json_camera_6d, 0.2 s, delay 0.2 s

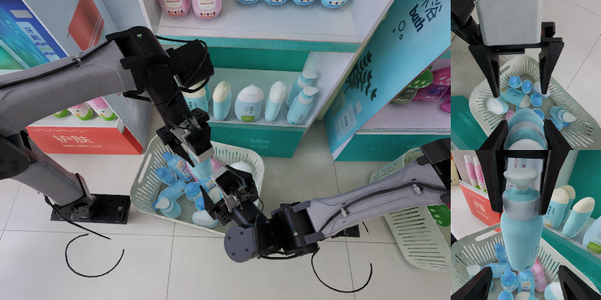R -20 69 569, -58 -60 55, 79 -58 19, 74. L -57 14 530, 37 79 49, -82 52 -21, 39. Camera 905, 0 -39 -92
{"right": {"position": [-0.020, 0.069, 0.569], "rotation": [-0.206, -0.547, -0.812, 0.789, -0.583, 0.192], "gripper": 0.074}, "left": {"position": [-0.057, 0.014, 0.530], "rotation": [0.427, 0.328, -0.843, -0.825, 0.524, -0.214], "gripper": 0.039}}

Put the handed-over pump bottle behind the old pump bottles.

{"right": {"position": [-0.044, 0.058, 0.581], "rotation": [-0.221, -0.537, -0.814, 0.758, -0.620, 0.203], "gripper": 0.075}, "left": {"position": [-0.057, 0.014, 0.530], "rotation": [0.427, 0.328, -0.843, -0.825, 0.524, -0.214], "gripper": 0.000}}
